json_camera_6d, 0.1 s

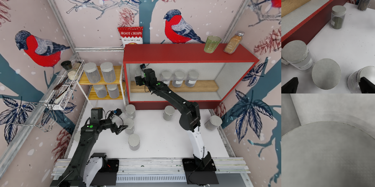R -2 -132 893, -40 -42 82, 91 -32 28, 80. L -115 179 752, 74 0 67, 51 65 -56, 92. Camera 883, 0 -65 -76
{"right": {"position": [-0.002, -0.132, 0.893], "rotation": [-0.145, -0.849, -0.509, 0.906, -0.320, 0.276], "gripper": 0.080}, "left": {"position": [-0.115, 0.179, 0.752], "rotation": [0.433, -0.763, -0.481, 0.513, 0.647, -0.564], "gripper": 0.092}}

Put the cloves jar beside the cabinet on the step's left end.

{"right": {"position": [-0.010, -0.126, 0.924], "rotation": [-0.183, -0.859, -0.477, 0.895, -0.346, 0.280], "gripper": 0.074}, "left": {"position": [-0.115, 0.179, 0.752], "rotation": [0.433, -0.762, -0.482, 0.512, 0.648, -0.564], "gripper": 0.092}}
